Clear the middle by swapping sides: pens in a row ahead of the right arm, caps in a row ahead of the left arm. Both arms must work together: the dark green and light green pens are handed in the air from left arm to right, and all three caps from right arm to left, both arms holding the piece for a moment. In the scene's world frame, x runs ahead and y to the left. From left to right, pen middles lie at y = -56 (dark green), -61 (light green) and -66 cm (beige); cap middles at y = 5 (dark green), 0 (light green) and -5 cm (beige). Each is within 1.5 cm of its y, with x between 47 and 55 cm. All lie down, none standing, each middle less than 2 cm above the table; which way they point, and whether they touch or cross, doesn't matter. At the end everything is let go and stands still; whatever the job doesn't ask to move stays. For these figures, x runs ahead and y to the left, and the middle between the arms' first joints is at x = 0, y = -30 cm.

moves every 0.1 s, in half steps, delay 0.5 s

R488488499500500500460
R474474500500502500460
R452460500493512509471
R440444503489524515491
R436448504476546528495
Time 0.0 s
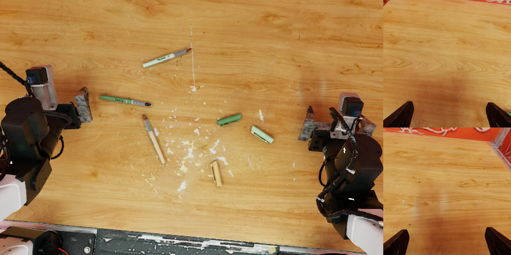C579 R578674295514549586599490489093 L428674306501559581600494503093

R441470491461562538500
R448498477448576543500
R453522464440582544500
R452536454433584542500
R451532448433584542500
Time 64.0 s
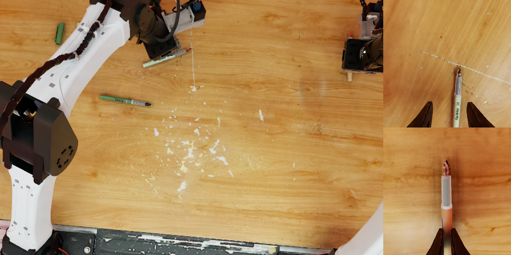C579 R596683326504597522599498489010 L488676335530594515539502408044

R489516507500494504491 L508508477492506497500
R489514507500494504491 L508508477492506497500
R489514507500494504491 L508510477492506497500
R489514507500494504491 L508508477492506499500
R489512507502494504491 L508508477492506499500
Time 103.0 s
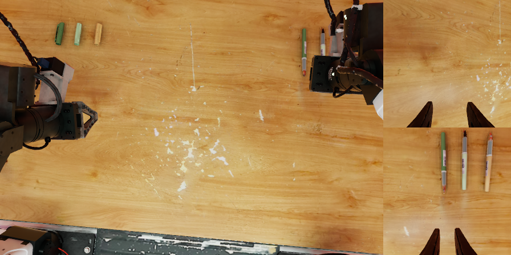C579 R569660310503595530600499494019 L446660288535589530594465494044

R493472493506502501500
R493472493506502501500
R493472493506502501500
R495476494506502501500
R500486496
hold
R500506498
R500506498
R500506500
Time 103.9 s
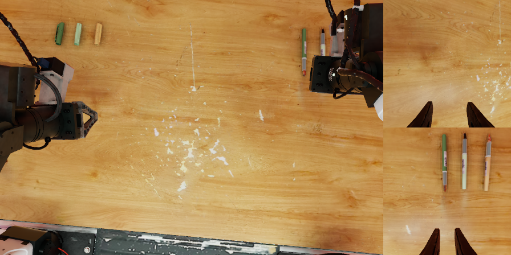C579 R568658309502595532600500493019 L446660288535589530594465494044

R500504500
R500504500
R500504500
R500504500
R500504500
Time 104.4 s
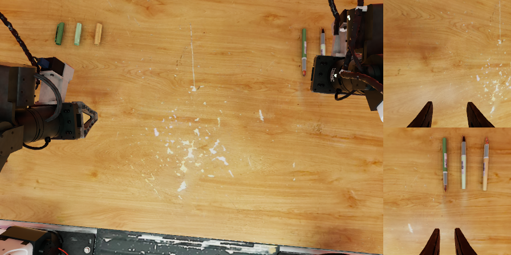C579 R568657309502594533600500493019 L446660288535589530594465494044

R500504500
R500504500
R500504500
R500504500
hold
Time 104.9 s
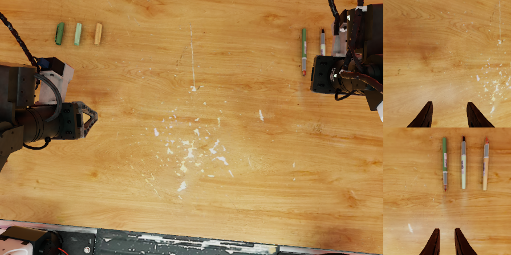C579 R568657309502594533600500493019 L446660288535589530594465494044

hold
hold
hold
hold
hold
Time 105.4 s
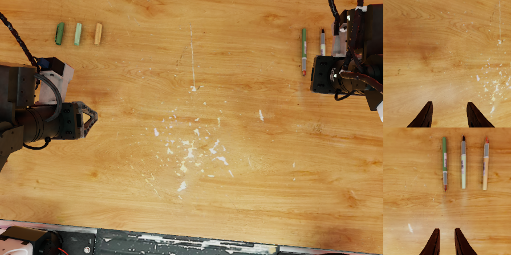C579 R568657309502594533600500493019 L446660288535589530594465494044

done
